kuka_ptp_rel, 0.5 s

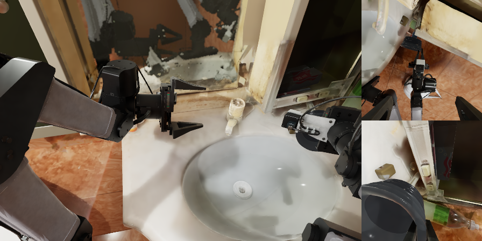R joints -23 48 18 5 -7 -95, 290 -323 144, 88 -23 -42, 41 -9 91, 11. L joints -16 92 34 44 67 -108, 289 -10 173, 11 -99 -11, 52 -4 85, 85. Camera -84 22 543, 67 2 -74, 2 -100 0

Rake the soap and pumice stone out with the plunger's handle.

R: PTP_REL {A1 1.38, A2 10.27, A3 5.10, A4 1.00, A5 -0.37, A6 -0.49}
R: GRIP(0.0)
L: GRIP(85.4)
